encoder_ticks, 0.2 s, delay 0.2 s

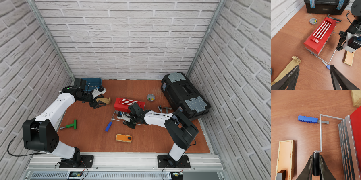R joints 44 97 51 -11 -20 -29, 241 8 60, 12 60 -79, 98 -20 0, 15. L joints -5 88 72 -48 42 53, 342 160 204, 26 -69 -67, -94 -35 0, 64. Camera -123 -59 886, 64 0 -77, 0 -100 1
2547,3150,2624,1924,1818,1716,15,1986,3052,2871,1500,2521,2647,64

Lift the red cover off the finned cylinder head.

2549,3146,2624,1924,1819,1717,32,1986,3052,2871,1500,2521,2647,63
